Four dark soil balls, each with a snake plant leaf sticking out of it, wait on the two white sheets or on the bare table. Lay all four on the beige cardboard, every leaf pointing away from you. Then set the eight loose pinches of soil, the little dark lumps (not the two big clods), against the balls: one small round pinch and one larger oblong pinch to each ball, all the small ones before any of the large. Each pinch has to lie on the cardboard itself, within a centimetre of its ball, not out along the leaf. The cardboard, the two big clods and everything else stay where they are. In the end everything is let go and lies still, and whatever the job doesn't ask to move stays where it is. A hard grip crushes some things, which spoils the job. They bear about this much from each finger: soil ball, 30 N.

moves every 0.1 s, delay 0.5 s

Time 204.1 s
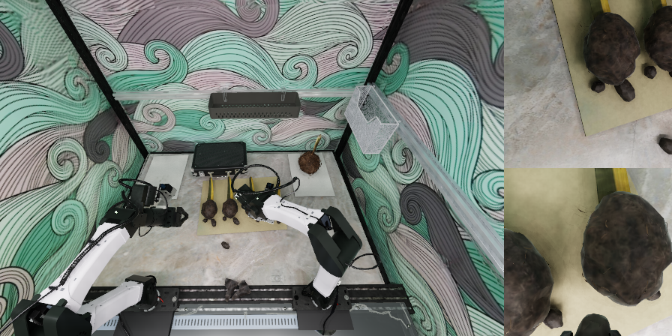C550 R514702356519587545594497465019 L430686347534583545594473480078

R498500505507503502500 L499500502
R497498509507502502500
R499500509507502502500
R500501509506502501500
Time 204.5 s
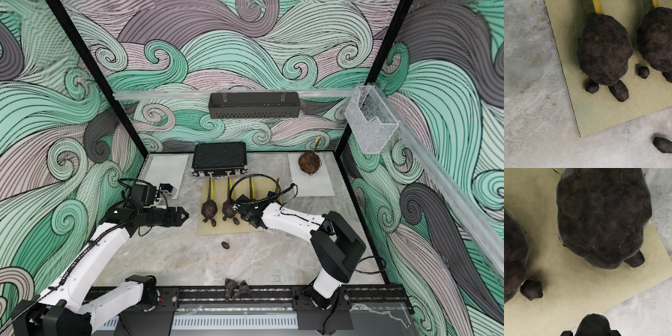C550 R516707350522587543592495462019 L431685348535582545594472479078

R501502509505502500500
R500501509505501500500
R501502509504501500500
R502502508504501499500
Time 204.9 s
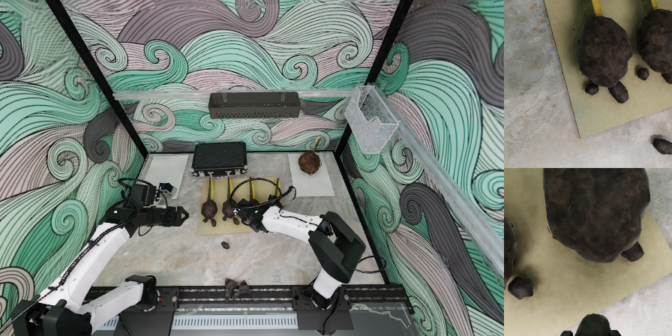C550 R516709350521587545592498461019 L431685348535582546594472479078

R501500508504501499500
R501499506504501499500
R501498506503501499500
R502497505503501498500
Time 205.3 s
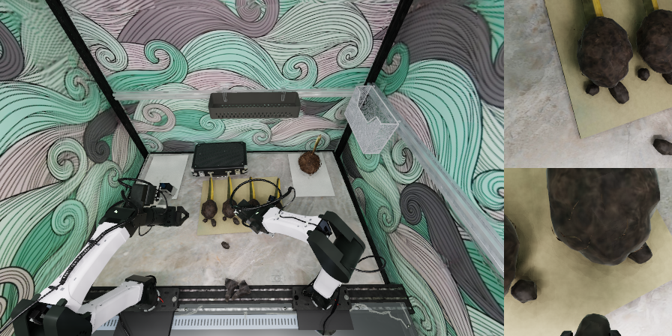C550 R516710350520587546592500460019 L431685348535582546594472479078

R501497505503501498500
R501497505503500499500
R500497504
R499497503
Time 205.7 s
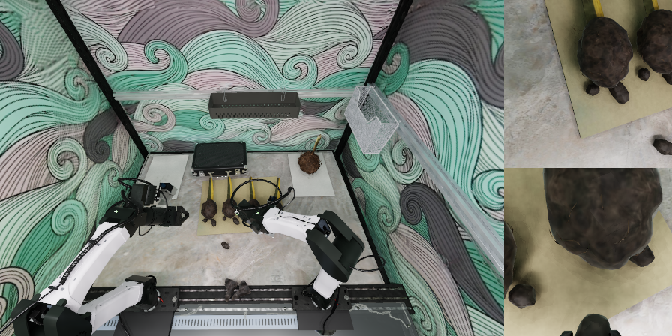C550 R516711351520587546592500460019 L431685348535582546594472479078

R500498502
hold
hold
hold
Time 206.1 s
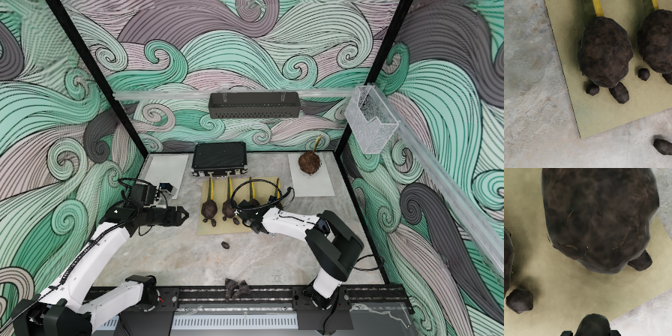C550 R516711351522586547591499459019 L431685348535582546594472479078

hold
R500503502
R501507505
R502514508
